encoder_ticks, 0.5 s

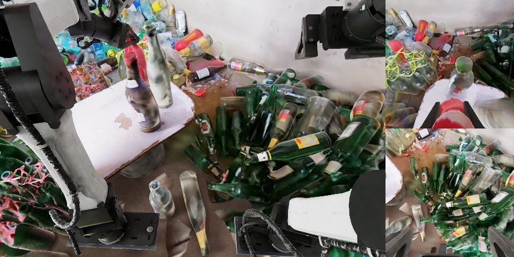R joints -12 77 99 -84 -7 -12, 276 -239 590, 49 1 -87, 3 -100 0, 94. L joints 13 109 94 -35 37 34, 502 214 483, 64 -47 -61, -58 -81 2, 29. Camera -83 -1 832, 58 3 -81, 4 -100 -1
1911,2921,3174,1096,1972,1910,94,2198,3288,3121,1646,2474,2438,29

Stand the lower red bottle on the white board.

1911,2921,3174,1096,1972,1910,94,2198,3287,3112,1658,2468,2438,0
